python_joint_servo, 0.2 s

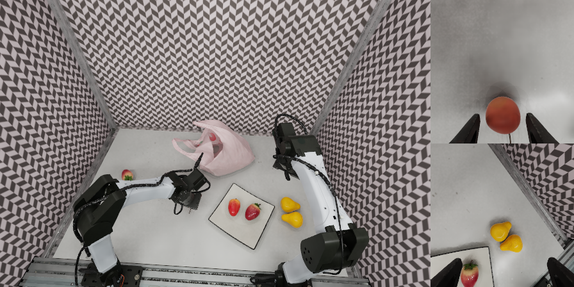R joints 10 90 98 -84 30 41, 316 -336 262, 29 -46 -84, -61 -77 21, 92. L joints -45 103 64 -34 -11 -28, 289 59 36, 31 -8 -95, -26 -97 -1, 49. Camera -116 -48 881, 66 2 -75, 5 -100 2
right.servo_j([0.170, 1.572, 1.713, -1.469, 0.529, 0.709])
right.gripper.move(0.092)
left.servo_j([-0.779, 1.804, 1.116, -0.601, -0.183, -0.492])
left.gripper.move(0.049)

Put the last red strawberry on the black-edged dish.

left.servo_j([-0.740, 1.670, 1.224, -0.848, -0.185, -0.510])
